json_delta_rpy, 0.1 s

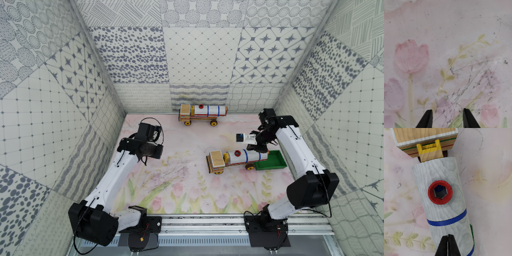R 303 -239 211, 12 27 -96, 99 -10 9, 0. L 297 230 204, 45 -14 -88, -28 -96 1, 33. Camera -112 59 894, 63 -1 -78, -1 -100 0

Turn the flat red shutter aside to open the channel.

{"right": {"position": {"x": -0.6, "y": -3.0, "z": 0.4}, "rotation": {"roll": 0.7, "pitch": 0.1, "yaw": -1.6}}, "left": {"grip": 0.39}}
